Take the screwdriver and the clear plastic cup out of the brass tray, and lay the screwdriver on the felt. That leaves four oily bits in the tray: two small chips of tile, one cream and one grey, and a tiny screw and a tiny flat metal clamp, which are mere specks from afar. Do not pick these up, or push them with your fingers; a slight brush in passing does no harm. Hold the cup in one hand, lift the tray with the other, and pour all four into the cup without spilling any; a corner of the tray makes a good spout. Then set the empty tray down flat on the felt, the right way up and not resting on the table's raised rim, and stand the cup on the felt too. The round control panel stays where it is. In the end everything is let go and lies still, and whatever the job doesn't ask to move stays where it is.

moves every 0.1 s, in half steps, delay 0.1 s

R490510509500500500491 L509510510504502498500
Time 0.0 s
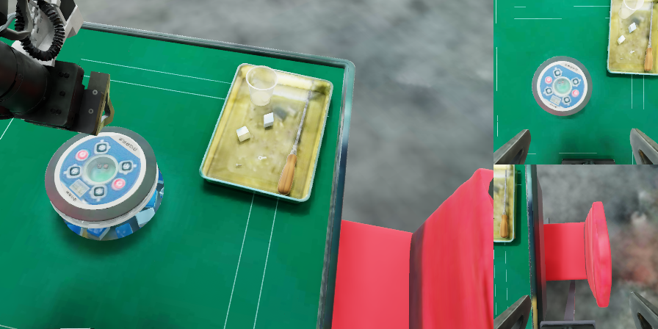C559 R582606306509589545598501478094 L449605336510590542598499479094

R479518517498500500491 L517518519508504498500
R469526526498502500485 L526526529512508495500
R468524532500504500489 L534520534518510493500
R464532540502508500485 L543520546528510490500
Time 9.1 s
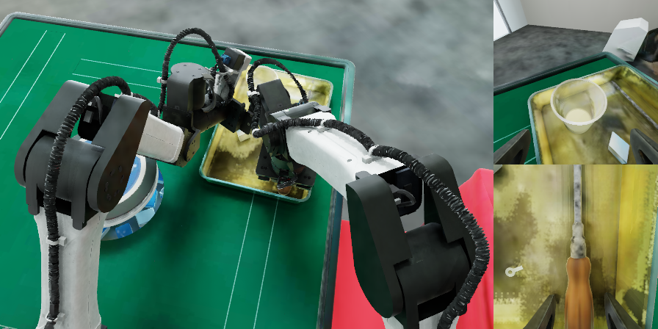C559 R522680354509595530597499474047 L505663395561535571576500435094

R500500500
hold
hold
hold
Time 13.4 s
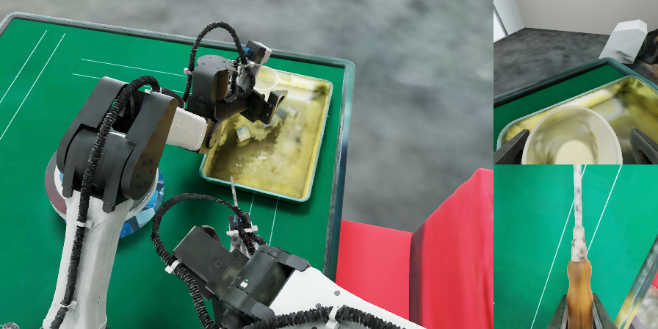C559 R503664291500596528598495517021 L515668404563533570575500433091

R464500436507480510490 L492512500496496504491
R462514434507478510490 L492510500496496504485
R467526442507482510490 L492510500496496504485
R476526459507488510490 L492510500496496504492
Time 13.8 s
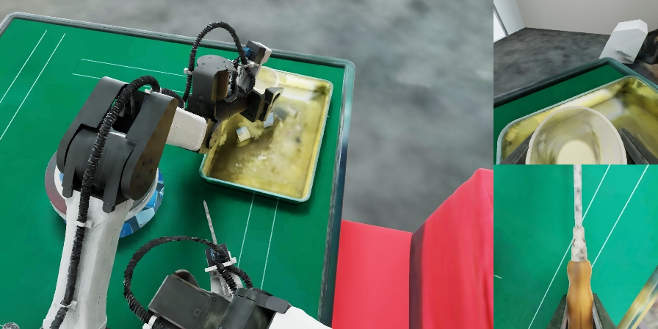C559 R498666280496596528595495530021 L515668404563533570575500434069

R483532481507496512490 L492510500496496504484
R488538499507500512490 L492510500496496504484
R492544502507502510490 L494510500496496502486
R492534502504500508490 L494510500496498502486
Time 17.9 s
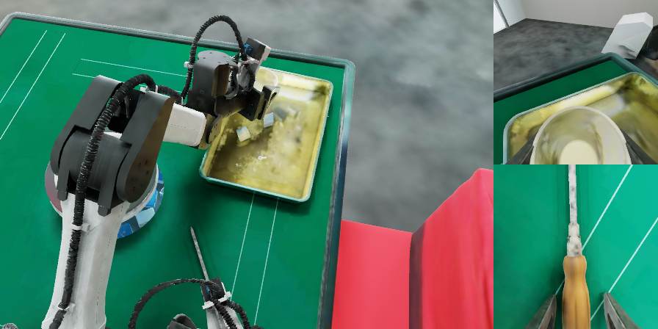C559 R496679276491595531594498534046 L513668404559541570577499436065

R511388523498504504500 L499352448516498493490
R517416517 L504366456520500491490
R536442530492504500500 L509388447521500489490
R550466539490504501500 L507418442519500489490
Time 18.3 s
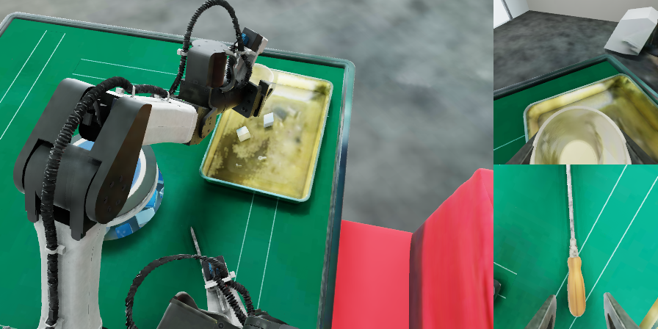C559 R496665279487593533595502530046 L511657397556544571579499438065

R559466555488506505500 L500438422515498489490
R557470557490504509500 L502422426523498487490
R555480553489502511500 L504402432529496482490
R553486553489500511500 L504394436533496480490
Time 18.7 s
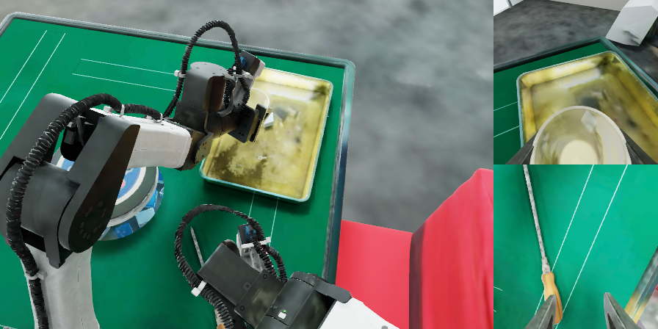C559 R506662290488594532598505520046 L508660382551551569581499441065

R532490530490494509500 L510398465533498480490
R528492531491494511500 L510402465533496480490
R528490538491496513500 L508408458531496480490
R541490558493500516500 L504414436529496480490
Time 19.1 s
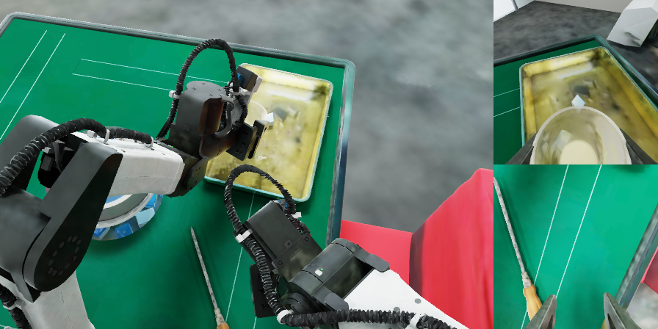C559 R514662297487595529599509514046 L506658372549550572582500443065

R525488545495498512500 L510410459531498480490
R513486553497494514500 L510408463531496478490
R508482568497496518500 L508414458531494478490
R519478587499502522500 L504420436527494478490
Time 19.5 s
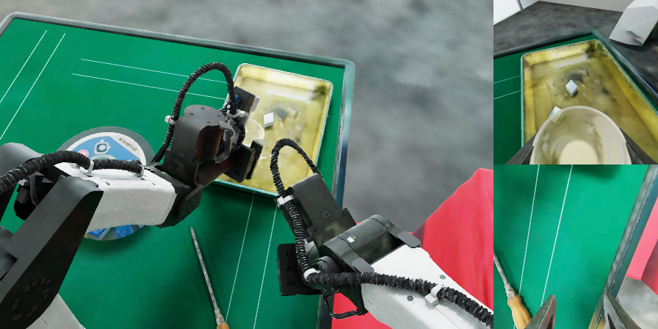C559 R522663303487596525599512508046 L504657362546549574584502446065

R510478572501500518500 L510418459529498478490
R502478572503498520491 L514418463529496476490
R500478580503498520491 L516428455527494478490
R512476600501504522495 L518438433525494479490
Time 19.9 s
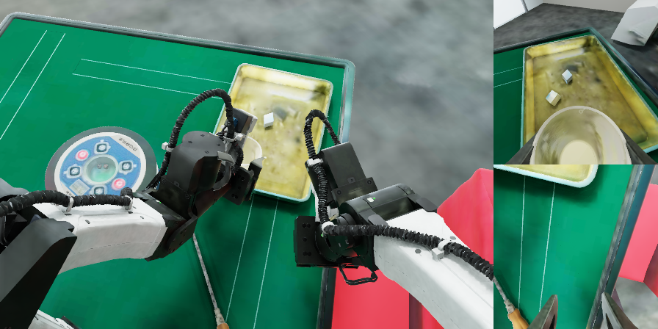C559 R527663312483596523599517501040 L503657352544548576585504448065

R506476580503502518500 L518432457525496477490
R502478576503500520500 L518436465525492475490
R502480578501502520500 L524442459523490475490
R511482598499506522500 L531450440523492475490
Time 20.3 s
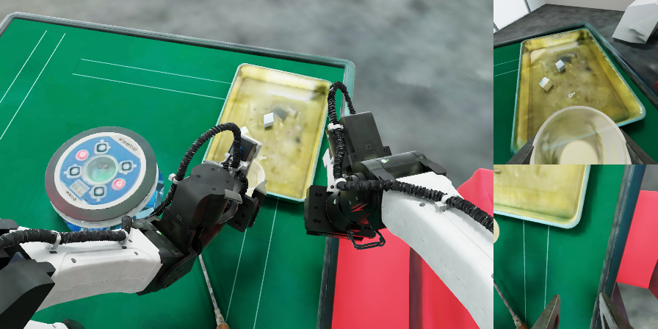C559 R531662323479595524597523494038 L504658341542548577586507449065

R508484574499504518500 L526442460521492473490
R506484566499502518500 L522442471520490471490
R506484568497504518500 L528446466520488471490
R513486587495508520500 L537458450518490471490
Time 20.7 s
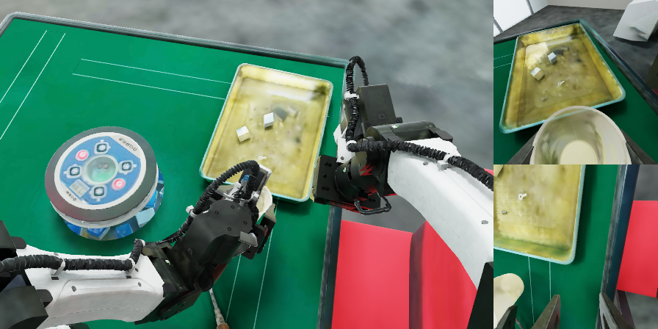C559 R534662335476594525595528488038 L507660332540546579587510451065

R512488563495504518500 L532456466516492471490
R509492558493506518500 L525466473512488471490
R509494560491506521500 L524472469511488473490
R510496574491508521500 L532478460511490473490
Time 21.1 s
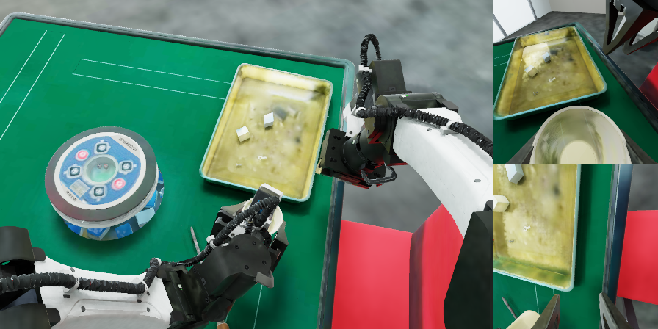C559 R537661345473593526593532484038 L511660325539543581587510453065

R510502572491510521500 L532480460509492473490
R507506556491508519500 L526478470508490471490
R500508544491506517500 L529470474508490469490
R498504530491504515500 L527466484506492470490
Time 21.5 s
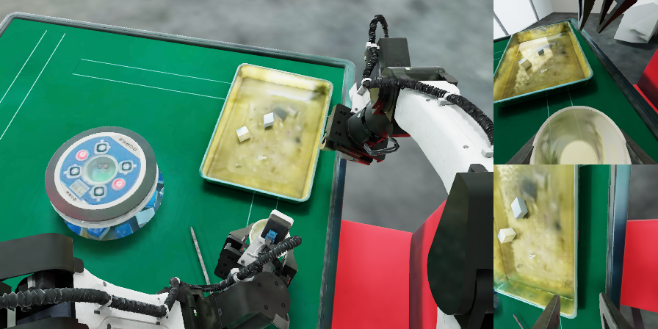C559 R539663358470591527591536478038 L514664316537542583588513454065

R497506524493502512500 L527464488506492470490
R495508520495502512500 L530462492504494470490
R495510520495502512500 L534464490504496472490
R495512520495500512500 L534464490504496472490
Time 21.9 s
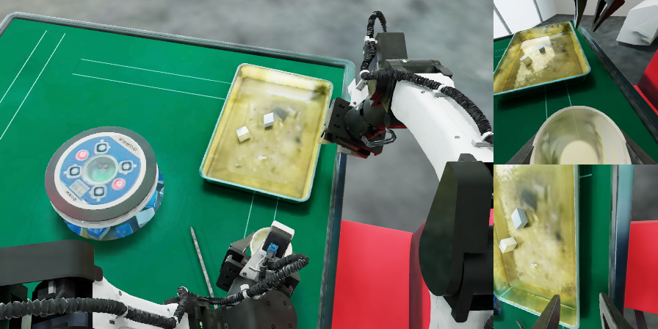C559 R539664362469591526590537477038 L514664314535540585589512457065

R495510522497500510500 L532468490503496474490
R497508520497500510500 L530470490503498476490
R497508518497500510500 L529472488503498478490
R495506518497500510500 L527474488503498478490
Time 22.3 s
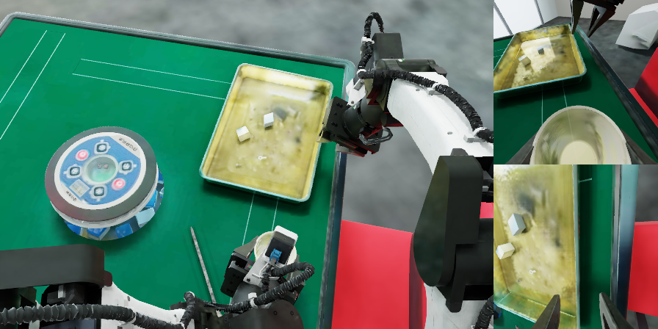C559 R539666364468591526590538476038 L516664312535538585590511458065

R497504512497500510500 L526474493501498480490
R496500508497500510500 L524474497501498480490
R496498506497500510500 L522472499501498480490
R496498506497500510500 L522472499501500480490
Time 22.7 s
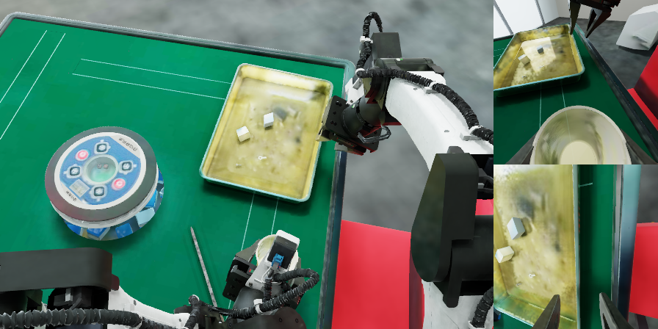C559 R539667365468591526590538476038 L516664311535538586590511459065

R496498506497500510500 L522474499501500480490
R496498506497500510500 L524474499501500480490
R496498506497500510500 L524474499501500480490
R498500504496500508500 L524472499501502480490
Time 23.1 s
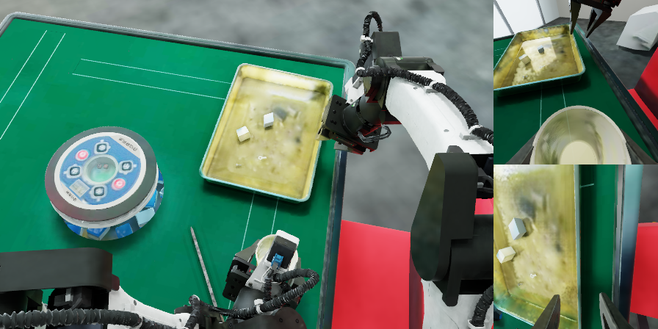C559 R539667366468591526589538476038 L516664311534538586591510459065

R498502500496500506500 L524472499501502480490
L524472499501502480490
L524472499501502480490
L524472499501502480490
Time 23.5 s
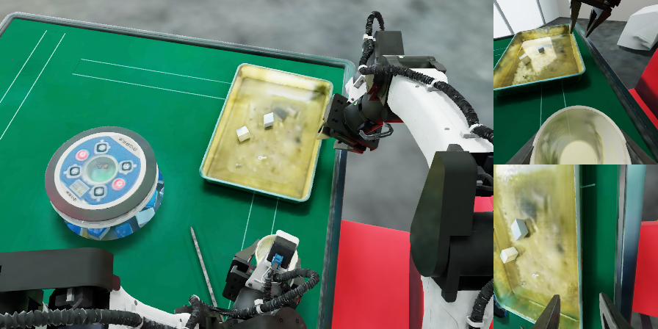C559 R539667366465590524588541475038 L516664311534538586591511459065

L524472499501502480490
L524472499501502480490
L524474499501502482490
L520478497501502484490
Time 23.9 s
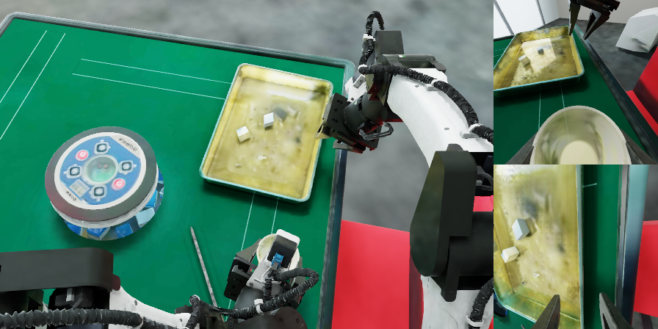C559 R538667366464590524588541475038 L517664311535537586591509459065

L512484497499500488490
L508490498500500492490
L506492500500500494490
L504492500
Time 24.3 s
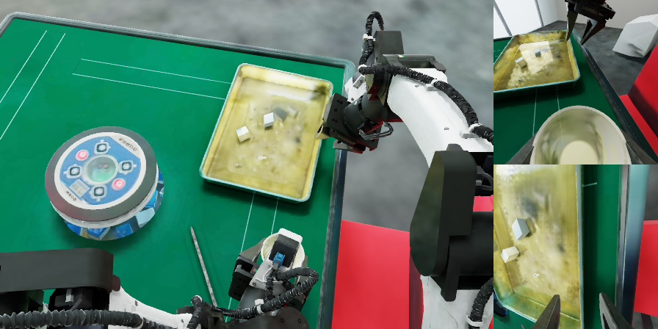C559 R538667366464590524588541475038 L519662311537535586591505459065

L504492500
L504492500
L504492500
L504492500
L504492500
R500504504 L504494500
R498508506 L502494500
R496512508500498500500 L502494500
R496514508 L502494500
R495514510502496500500 L502494500
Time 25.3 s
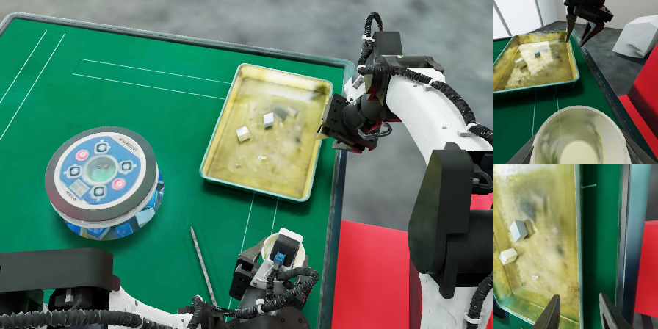C559 R538669367464590524588541475038 L519661311537535586591505459065

R495512510 L502494500
R493512510 L502494500
R491512511 L502494500
R488512509 L502496500
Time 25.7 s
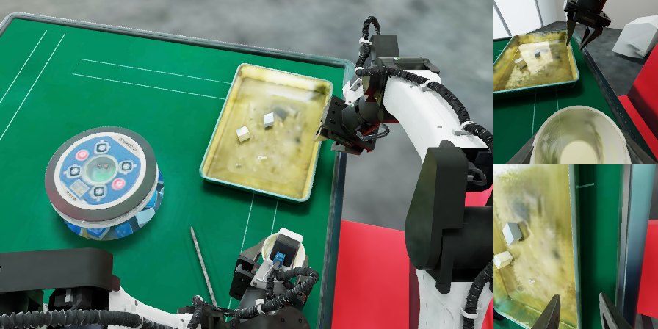C559 R538671367464591522588541475038 L519661311537535586591504459065

R487512511504496500500
R485514513506496500500
R485514515506496500500
R485514517508496500500
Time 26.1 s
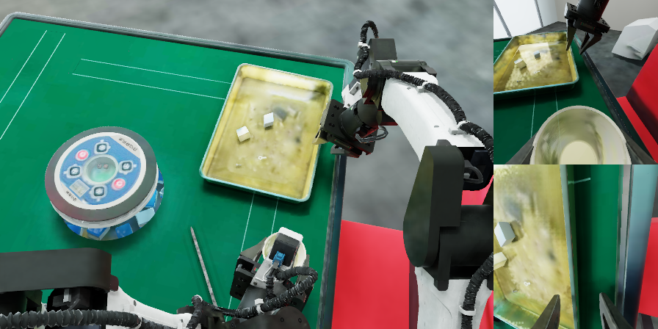C559 R538673367464591521588540474038 L519661311538534586591503459065

R485514517508496500500
R485512519508496500500
R483514517508496500500
R481516519508496500500
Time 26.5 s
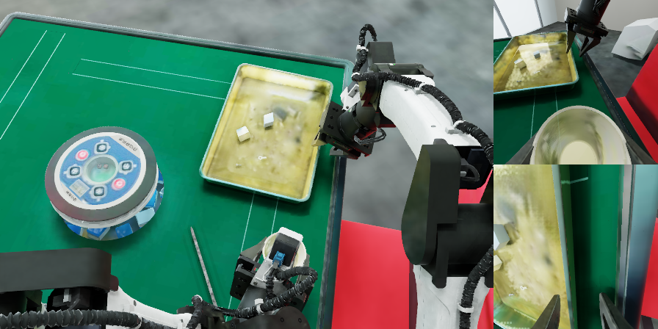C559 R538676368464591520588540474038 L519661311538534586591503459065

R479512519510496499500
R479512519510496499500
R477514517508496500500
R475516515508498500500
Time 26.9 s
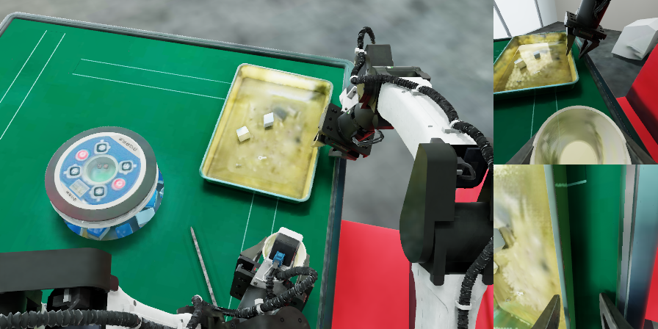C559 R538677369464591521588540474038 L519661311538534586591503459065

R475520513506498500500
R473518516508496500500
R500500500500500500500
R500500500
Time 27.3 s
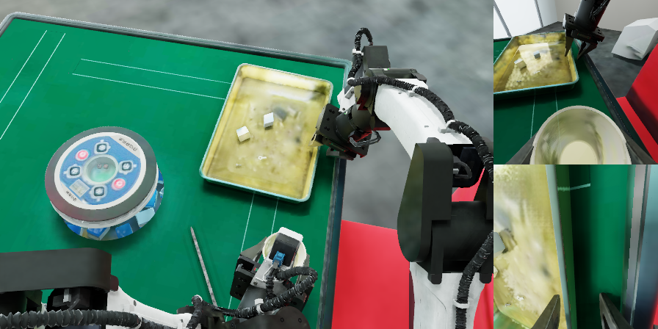C559 R537679370464591522587541474038 L519661311538534586591503459065

hold
R492500500
R492502498
R492502496
